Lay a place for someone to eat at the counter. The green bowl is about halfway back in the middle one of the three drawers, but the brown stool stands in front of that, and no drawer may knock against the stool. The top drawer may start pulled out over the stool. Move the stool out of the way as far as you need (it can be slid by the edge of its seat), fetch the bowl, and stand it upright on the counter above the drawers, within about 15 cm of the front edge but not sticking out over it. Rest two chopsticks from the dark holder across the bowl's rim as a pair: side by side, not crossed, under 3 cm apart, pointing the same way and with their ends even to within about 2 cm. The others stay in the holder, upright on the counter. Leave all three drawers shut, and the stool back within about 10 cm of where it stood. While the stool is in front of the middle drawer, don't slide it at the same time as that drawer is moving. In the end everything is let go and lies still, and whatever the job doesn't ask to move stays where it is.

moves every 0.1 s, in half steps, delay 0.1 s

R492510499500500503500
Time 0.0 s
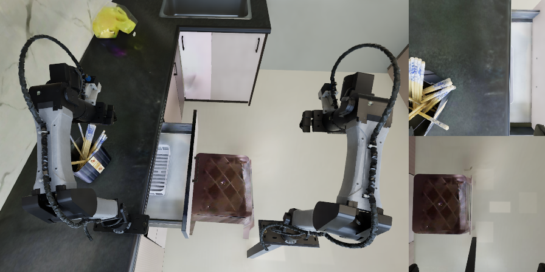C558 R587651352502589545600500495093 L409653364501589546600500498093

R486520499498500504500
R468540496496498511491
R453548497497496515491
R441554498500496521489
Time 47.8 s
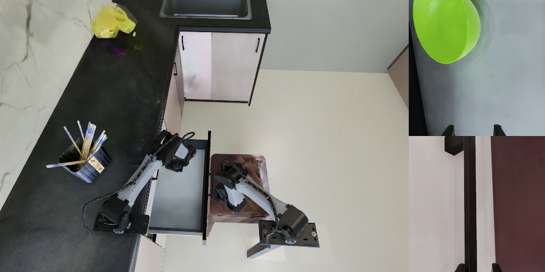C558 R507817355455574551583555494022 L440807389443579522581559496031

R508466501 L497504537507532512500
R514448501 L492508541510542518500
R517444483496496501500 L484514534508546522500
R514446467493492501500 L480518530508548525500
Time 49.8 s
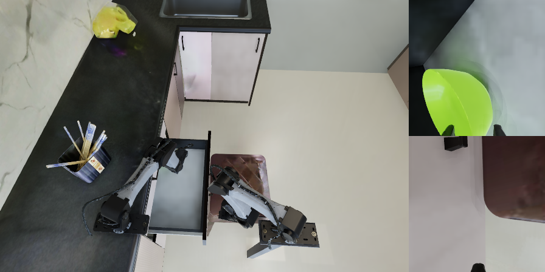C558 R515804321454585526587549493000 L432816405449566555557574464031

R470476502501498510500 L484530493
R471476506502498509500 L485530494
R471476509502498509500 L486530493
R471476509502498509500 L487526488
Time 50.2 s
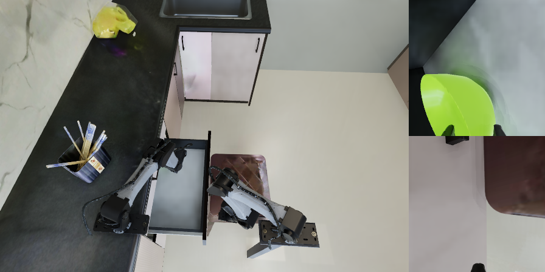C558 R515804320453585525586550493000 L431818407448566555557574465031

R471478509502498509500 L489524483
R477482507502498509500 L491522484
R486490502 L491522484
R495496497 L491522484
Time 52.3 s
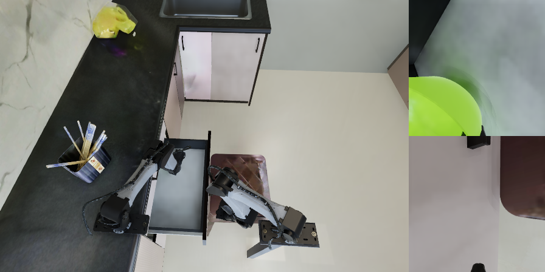C558 R511801321450582526584553494000 L429821405449567554557574463005

L501496504
L506490500
L510486494
L520472483
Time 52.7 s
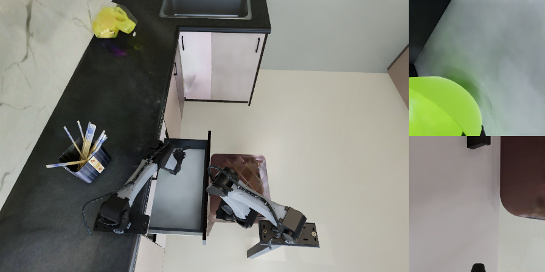C558 R511801321450582526584553494000 L429821404449567554557573463005

L532456479502498499496
L556438492503492495496
L574426511505486488496
L584422519507480484496
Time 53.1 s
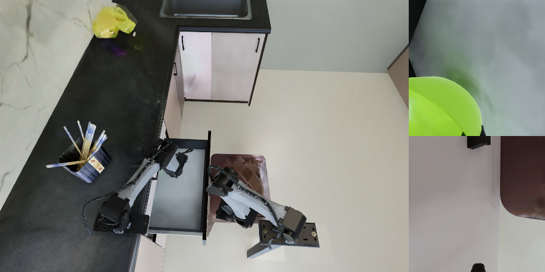C558 R511801321450582526584553494000 L433819398449569551558571461005

L581428510501476483496
L578436500497474481496
L576444491492474481496
L575444484490474482496
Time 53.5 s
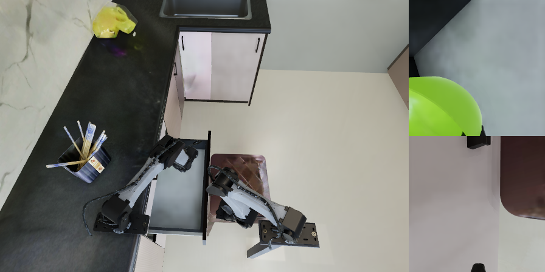C558 R511801321450582526584553494000 L447810400450572548567567469005

L575442484489474481496
L578438484490476479496
L578434484490476479496
L568422490492476481496
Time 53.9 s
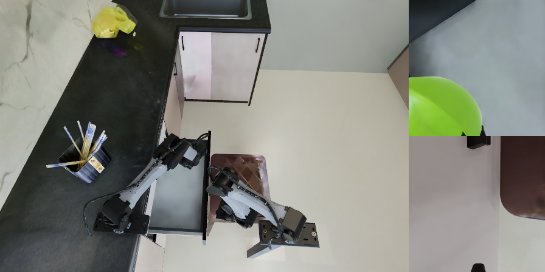C558 R511801321450582526584553494000 L459804399453578541577559475005

L560408494491478484496
L539422496493484488496
L524412503495488488496
L515406506497492490496
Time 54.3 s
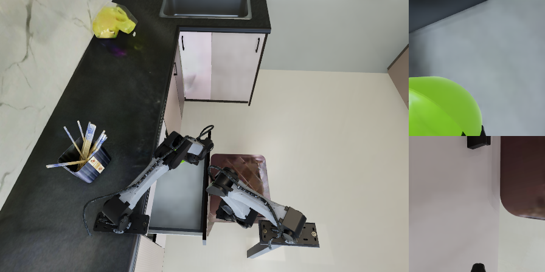C558 R511801321450582526584553494000 L468794398456583534584552482005

L510398505495492491496
R497500500 L512390511497494490496
R493500501 L509388511497494490496
R490500501 L501390507497494490496
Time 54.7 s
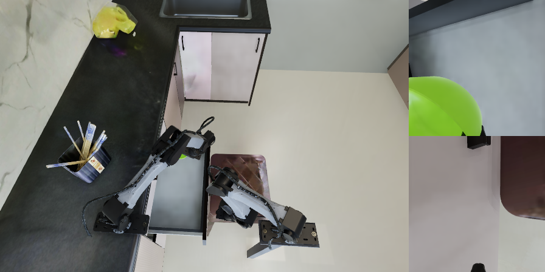C558 R511801321450582526584554494000 L471782400459585533586548484005

R492500499 L495418504495496494496
R483500499 L493420504495496494496
R476500499 L493416501495496494496
R467498501 L494402500494496492496
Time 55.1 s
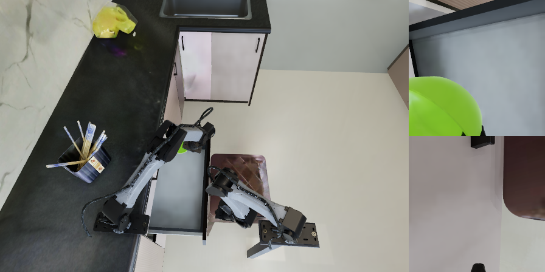C558 R509801321449582525584554495000 L471769402462587532589544486005

R474498503 L497414503496496493496
R478500505499504496500 L498408507498496491496
R480502504500506494500 L495408504496496493496
R474502503500506494500 L493400501494496492496
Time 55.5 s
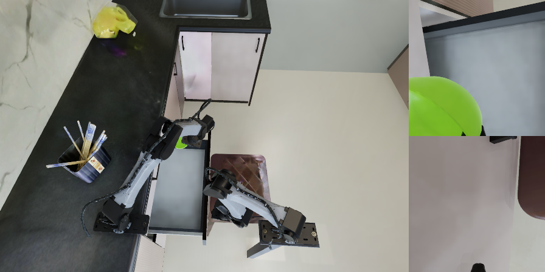C558 R505801321448582525584555496000 L472759403465588532591541488005

R480500504499504496500 L494414502495496494496
R475498508 L498406507498496491496
R472500508500506497500 L501398510499496490496
R461500507 L501386510499496490496
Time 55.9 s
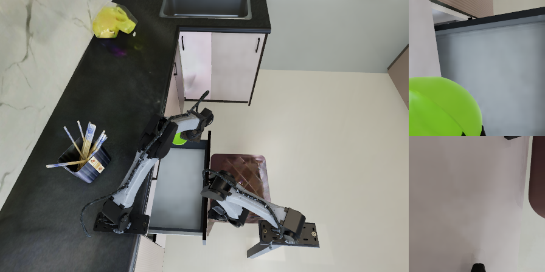C558 R501801321448582524584554495000 L472749404466589530592538489005

R465496506 L501402510501496492496
R448490510502502506500 L499398511501496492496
R431484514503502513500 L497398505499496490496
R412480517504502517500 L497388505497494490496
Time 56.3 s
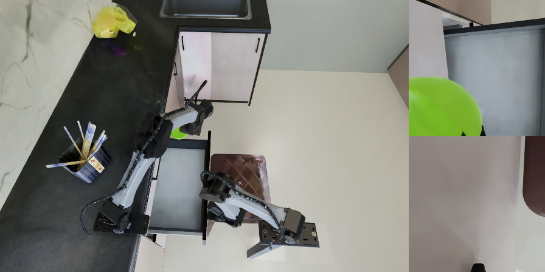C558 R500804320454586524587548493000 L472737406469591529593534491005

R414474515504500520500 L495404504498496491496
R395466518506500526500 L492396506499496490496
R381462520506500529500 L486396502498496491496
R378462519506500529500 L484400500496496493496
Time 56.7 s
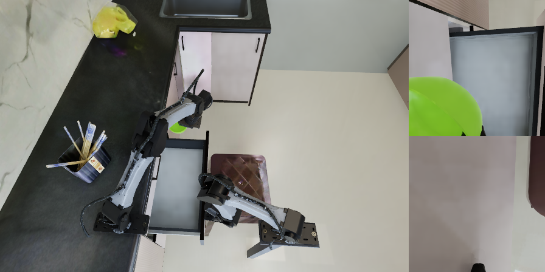C558 R497806320455586524588548492000 L473727408472592529595531493005

R363458521506498532500 L468404506498496494496
R352456523506498535500 L450416503495496497496
R343454522506498535500 L426436502493498501496
R338452522507500536500 L413448505493500504496
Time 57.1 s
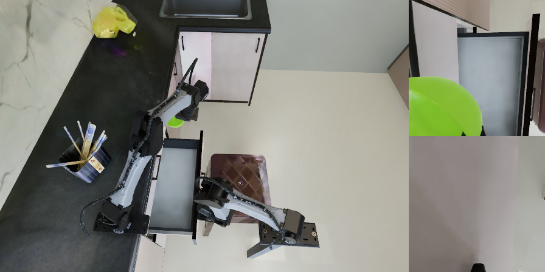C558 R487807321453585524586550493000 L469717411473592527596529497005

R366452518507500533500 L436458502494502502496
R369452519506500535500 L438466500494506505496
R371456517506500535500 L433472501492506506496
R369464516505502530500 L419472503494506508496
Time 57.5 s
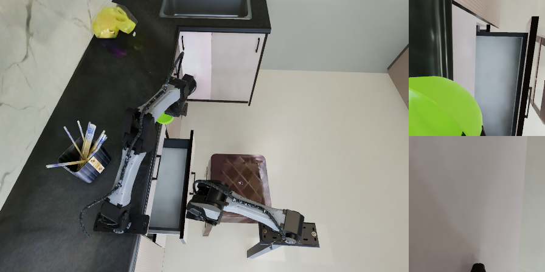C558 R471805323446580524582557494000 L456714413470593524595531499005

R364466513505502530500 L409468506494506508496
R363466514505502530500 L404470507495504510496
R364466513505502530500 L410472511496506508496
R368466511505502530500 L427486507498506507496
